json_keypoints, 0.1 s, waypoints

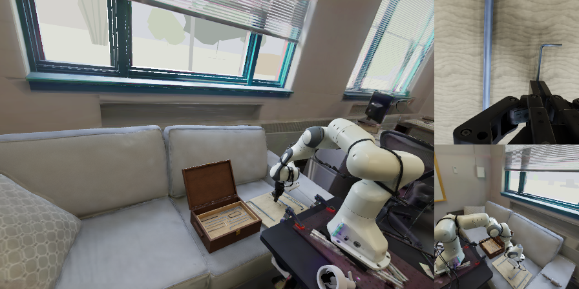R 514 -260 39, -9 3 -100, -11 99 4, 2. Camera -196 864 991, 73 -53 -43, -52 -84 16
{"arm": {"points": [524.6, -264.0, 158.6, 515.5, -271.3, 38.7, 513.2, -249.2, 39.6]}}

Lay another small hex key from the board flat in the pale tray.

{"arm": {"points": [521.7, -214.0, 228.5, 512.0, -220.2, 108.6, 507.9, -200.7, 109.6]}}
